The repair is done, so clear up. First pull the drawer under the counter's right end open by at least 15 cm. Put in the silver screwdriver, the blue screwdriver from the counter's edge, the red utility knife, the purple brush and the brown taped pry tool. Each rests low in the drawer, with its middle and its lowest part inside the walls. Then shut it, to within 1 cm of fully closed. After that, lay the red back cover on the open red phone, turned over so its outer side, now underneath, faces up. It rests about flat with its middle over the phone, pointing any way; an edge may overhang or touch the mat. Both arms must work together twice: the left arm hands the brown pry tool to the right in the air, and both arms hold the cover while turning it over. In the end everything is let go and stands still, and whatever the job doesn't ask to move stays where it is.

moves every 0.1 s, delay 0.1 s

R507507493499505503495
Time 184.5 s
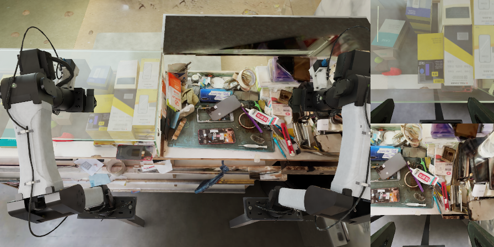C562 R595649348501589546600501496092 L418649348501589545600499499092

R515513486499509505495
R528523473499517511487
R535526464502523515489
R538530460503526517484
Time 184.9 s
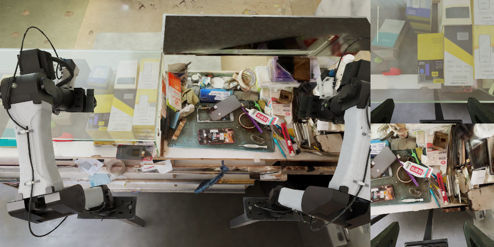C562 R605658339502592539597508476078 L418649348501589545600499499092

R537532461503526518489
R537534462504526519484
R538534463504525518489
R538539468504526517486
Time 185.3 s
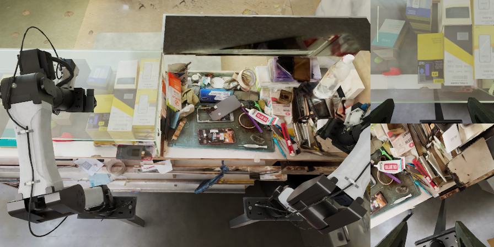C562 R619670325497593536580523445059 L418649348501589545600499499092

R538546473504527516491
R534555480503529516492
R529560485503532515500
R523565493502535514500
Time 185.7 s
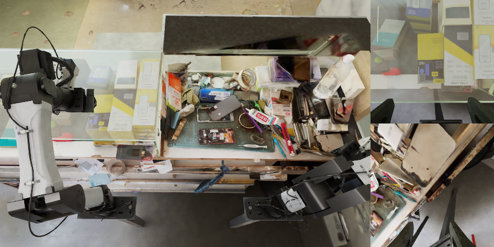C562 R633688315495593536554533423046 L418649348501589545600499499092

R518568498501538514500
R514565500501537514500
R511561499500536514500
R508552502500528511500
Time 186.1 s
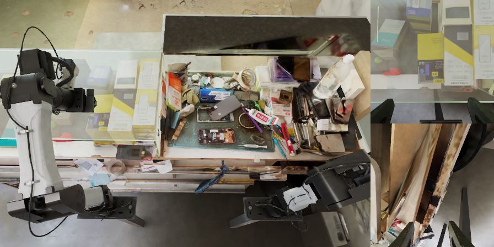C562 R640712315498593538522537410045 L418649348501589545600499499092

R505545506500521509500
R502537510500513506500
R500533513500508504500
R498527513500504503500
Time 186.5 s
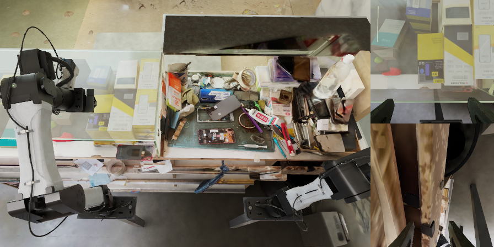C562 R643727317500593538501538407045 L418649348501589545600499499092

R498524511499503502500
R499514507
R500507504
R501502502
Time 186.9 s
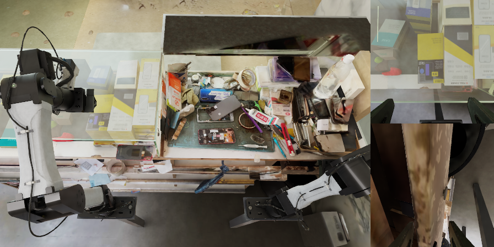C562 R642734320498593537498537407045 L418649348501589545600499499092

R502501502
R502501502
R502501502
R501501502
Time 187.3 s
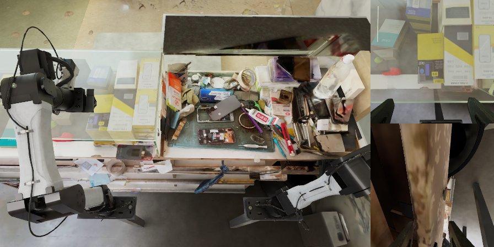C562 R642734320499593537497537407045 L418649348501589545600499499092

hold
hold
hold
hold
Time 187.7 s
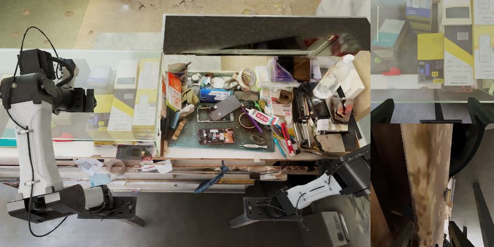C562 R642734320499593537497537407045 L418649348501589545600499499092

R501500500500500500467
R501500500500500500467
R500500499500500500484
R500500498499500500487
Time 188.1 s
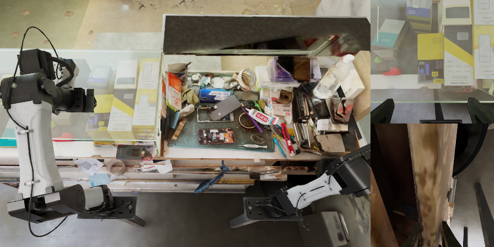C562 R642734321499592538497538408026 L418649348501589545600499499092

R500500498499500500486
R500500498499500500486
R500501486
R499501474
R497501458
R496501444
R496501438
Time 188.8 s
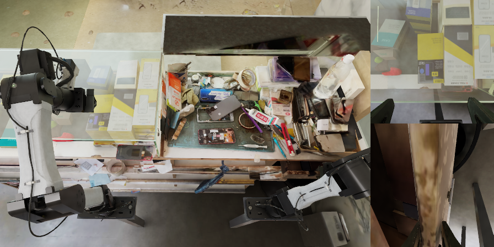C562 R642734314498592538498538408026 L418649348501589545600499499092

R496501437
R495500438
R496500439
R496500440
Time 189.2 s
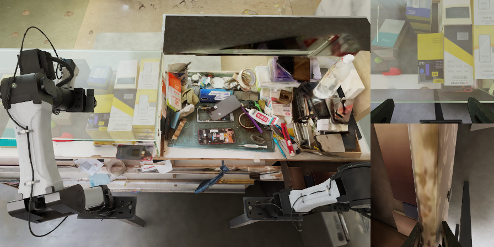C562 R642734294499593538497538407026 L418649348501589545600499499092

R498500440
R498500445
R498500450
R498500461
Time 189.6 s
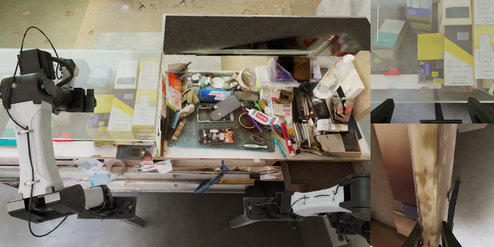C562 R642734276499593538497538407026 L418649348501589545600499499092

R499500468
R499500481500499500515
R500500488500499500515
R501499494500499500511
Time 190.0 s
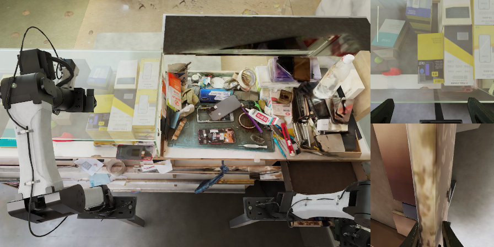C562 R641735268499593537497537407034 L418649348501589545600499499092

R503497495
R504496495
R504496496
R505496496
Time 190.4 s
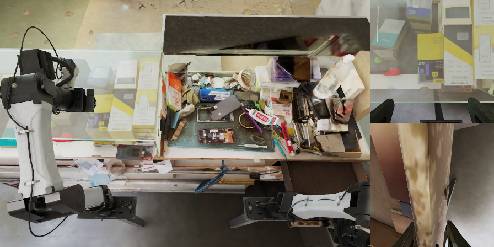C562 R640735267497593537497537407039 L418649348501589545600499499092

R505497497
R503498499
R502499500
hold
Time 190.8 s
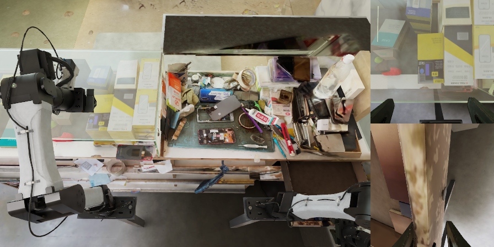C562 R641734266498593537498537407039 L418649348501589545600499500092

hold
R500487496
R499475493500499499500
R492461503497489494500
R487451514493479487500
R479454529490469483500
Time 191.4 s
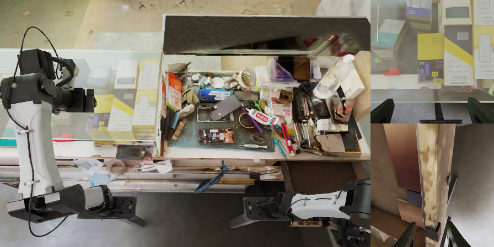C562 R639726266496592538501538408039 L418649348501589545600499500092

R467466542489464484500
R459475549489461487500
R459477548489462488500
R462480547490461487500
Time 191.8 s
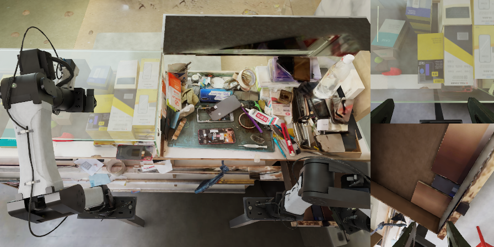C562 R630712279502596529542525413039 L418649348501589545600499500092

R463484546492462488500
R466491544495462490493
R469496543498462492493
R473503541501462494500
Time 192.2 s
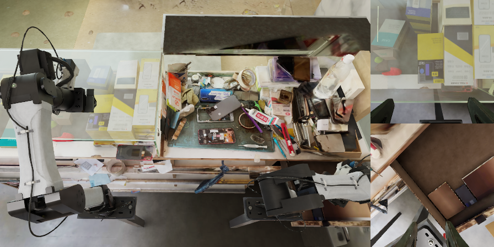C562 R620703296506596526580511441035 L418649348501589545600499500092

R475507540503462495500
R477508540505461496491
R478508542507459496491
R477509542507459498500
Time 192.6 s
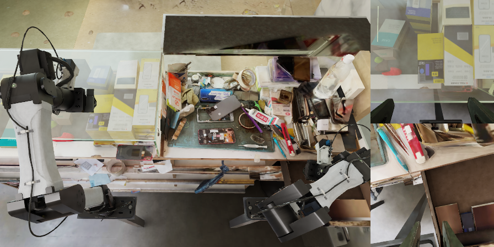C562 R614703310501595531598505481027 L418649348501589545600499500092

R477509542508459498500
R479513537507466498500
R482517534507472498500
R484521523504483500500
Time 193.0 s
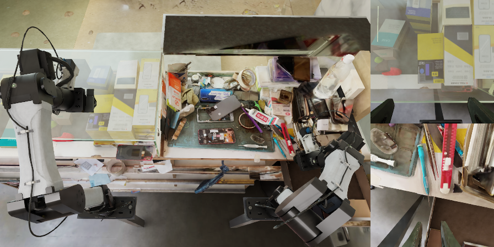C562 R609705324491593536598501521025 L418649348501589545600499500092

R484525512501490502500
R486520502499496503500
R488513498499498503500
R490509497499499503500
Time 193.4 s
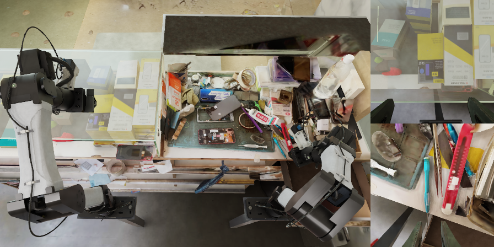C562 R607710329488592537595499532025 L418649348501589545600499500092

R491508498
R491508498
R491508498
R493506498
R495503499
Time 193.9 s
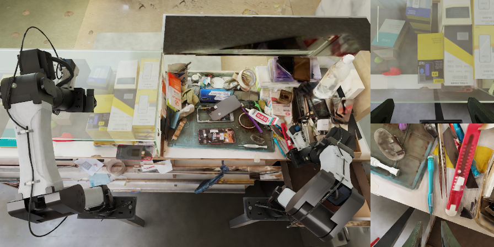C562 R606711328487592536594501533025 L418649348501589545600499500092

R498501500
hold
hold
hold
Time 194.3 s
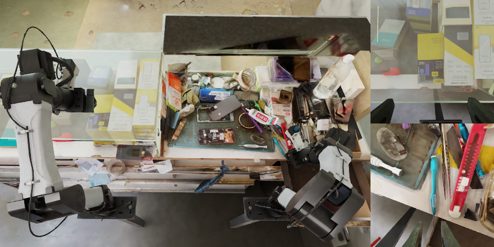C562 R605712328485592536594502534025 L418649348501589545600499500092

R499507503
R498514506500501500500
R496520507
R496523506498502501500
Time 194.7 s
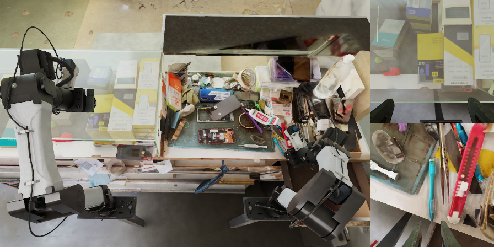C562 R605714330486591538594500534025 L418649348501589545600499500092

R497520504498502501500
R498517502497502501500
R500510500497502500500
R501506499497502500500
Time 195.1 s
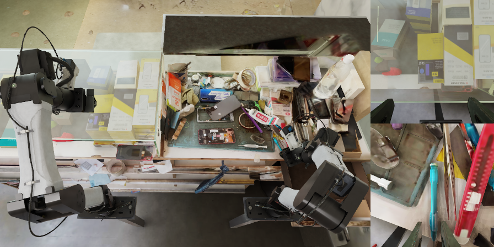C562 R603720333485591538594501534025 L418649348501589545600499500092

R502503498498502499500
R503503498
R503503497
R503502497
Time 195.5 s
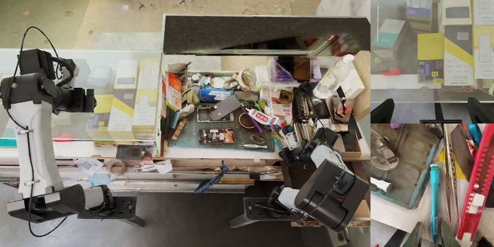C562 R603721333485591538595502532025 L418649348501589545600499500092

R503502498
R502502498
R501501499
R501501499
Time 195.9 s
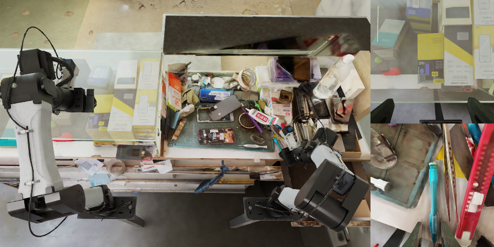C562 R603721333486592538595501532025 L418649348501589545600499500092

R501501499
R501501499
R501501499
R501501499
hold
R500501499499500500475
R500501499499500500475
R500501499499500500491
R500501499499499500491
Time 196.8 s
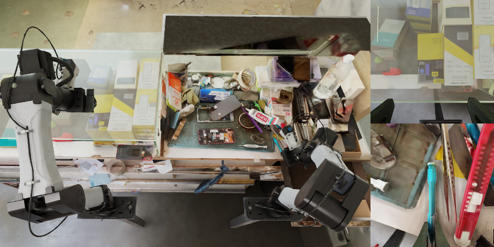C562 R604721333486592538595501532009 L418649348501589545600499500092

R500501499499499500491
R503492489
R506483480
R512474466501507500491
R521467463504514498491
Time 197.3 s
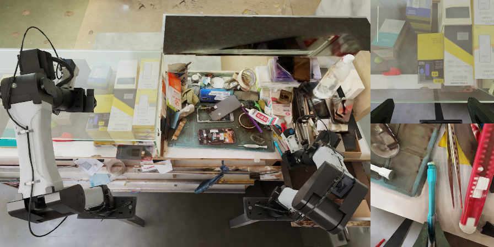C562 R603720326484593533596506528009 L418649348501589545600499500092

R525469467507524497491
R524475471507530497491
R522482473507535499491
R519488472506538502491
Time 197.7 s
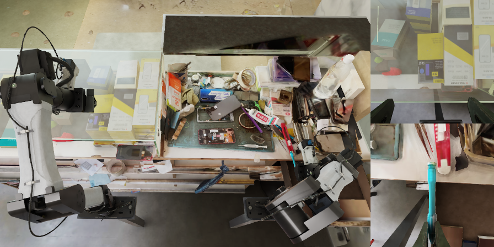C562 R611713313496593536600505498009 L418649348501589545600499500092

R520496477507540505491
R523501482508541506491
R532507494510541506491
R538512503512542507491
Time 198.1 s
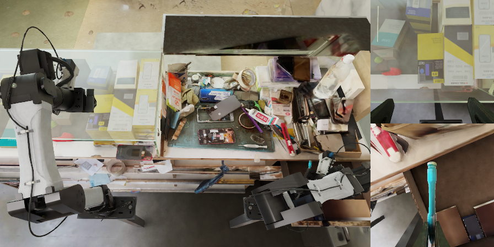C562 R622713304514591538587506451009 L418649348501589545600499500092

R539517509514542508491
R538521510515544511491
R540521511515545511491
R542522511515546512491
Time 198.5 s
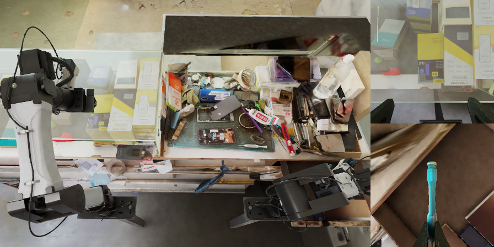C562 R636720307526588540564516424009 L418649348501589545600499500092

R541522511515545512491
R542522510514545512491
R543520511513540509491
R546516513511535505491
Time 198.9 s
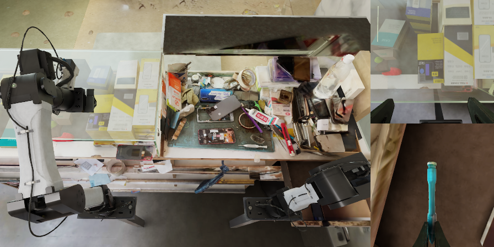C562 R648731311533587536523530407009 L418649348501589545600499500092

R541515514508524501491
R535517514506515500491
R528515512504508499491
R524511512503504498491
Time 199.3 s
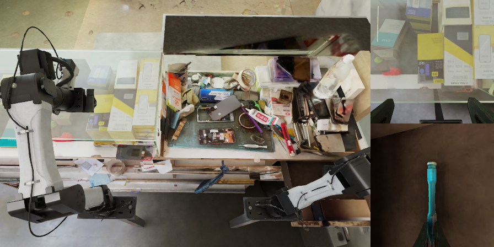C562 R657740315537587533499536407009 L418649348501589545600499500092

R520501510503502497491
R514497507502501498491
R508497504501500499514
R507497504501500499513
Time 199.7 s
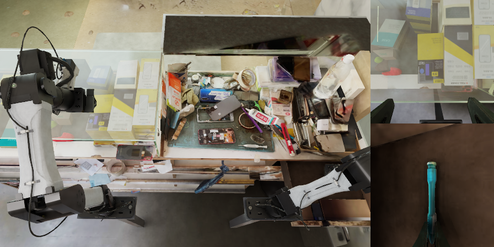C562 R661742317539586533497538407010 L418649348501589545600499500092

R507498503501500499510
R506500500
R505500500
R505500500
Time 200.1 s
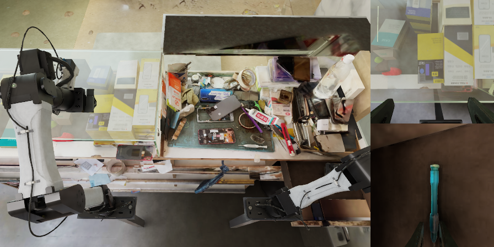C562 R661742318540585534497539408021 L418649348501589545600499500092

R503500500
R502500500
hold
hold
